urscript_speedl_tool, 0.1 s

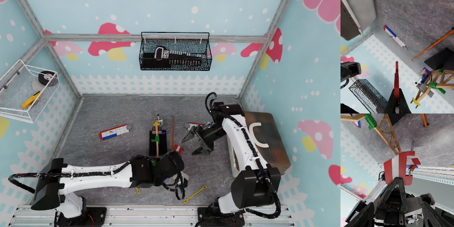R 83 637 334, -73 67 -15, 64 58 -51, 69. L 34 682 324, 41 55 72, -72 69 -11, 4. Camera 883, 1 78 63, 100 -1 0

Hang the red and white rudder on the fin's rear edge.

speedl(in_tool([0.005, -0.004, 0.000, 0.02, 0.03, -0.06]), a=5) # right
rq_move(77) # right
speedl(in_tool([0.000, 0.000, 0.000, 0.00, 0.00, 0.00]), a=5) # left
rq_move(255) # left
